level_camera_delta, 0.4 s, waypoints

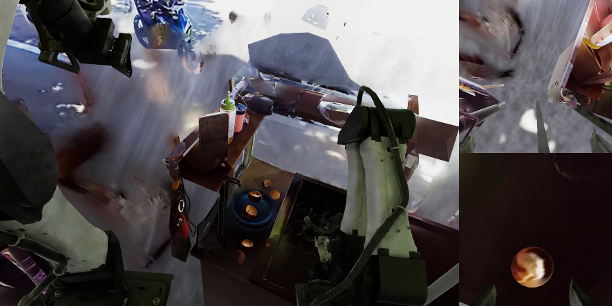R 268 759 314, 0 99 17, 100 -1 3, 58. L -224 244 474, 5 88 47, 99 -1 -10, 92. Camera 548, 2 69 73, 100 -3 0

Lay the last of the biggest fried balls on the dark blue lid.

R499545496500500500501 L500500500
